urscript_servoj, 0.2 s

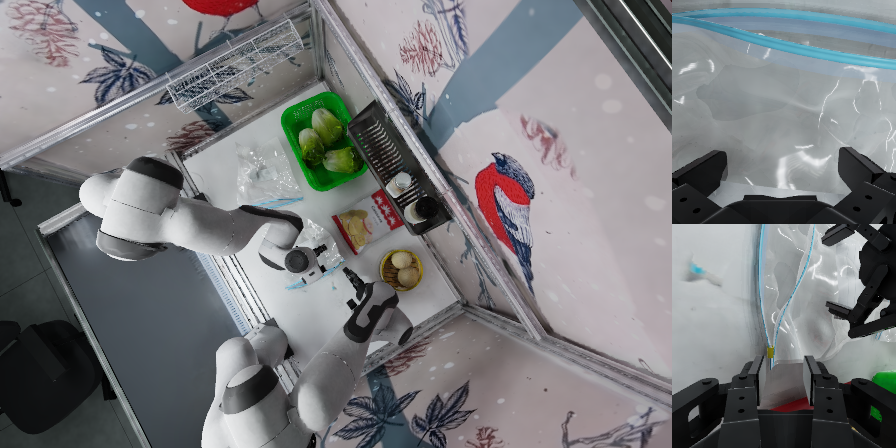R joints -12 13 6 -139 48 122 87, 419 -218 92, -17 67 -72, -1 73 68, 30. L joints -46 20 -4 -137 7 158 -12, 316 -84 28, 2 0 -100, -100 -1 -2, 85. Camera 430 -113 1177, 4 8 -100, 86 -51 0
servoj([-0.2127, 0.2248, 0.1035, -2.4247, 0.8426, 2.1369, 1.5218]) # right
rq_move(166) # right
servoj([-0.8043, 0.3557, -0.0770, -2.3933, 0.1194, 2.7591, -0.2137]) # left
rq_move(0) # left

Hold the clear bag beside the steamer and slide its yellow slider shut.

servoj([-0.2031, 0.2694, 0.1258, -2.4291, 0.9178, 2.1829, 1.4727]) # right
servoj([-0.7870, 0.3619, -0.0868, -2.4007, 0.0927, 2.7597, -0.2064]) # left
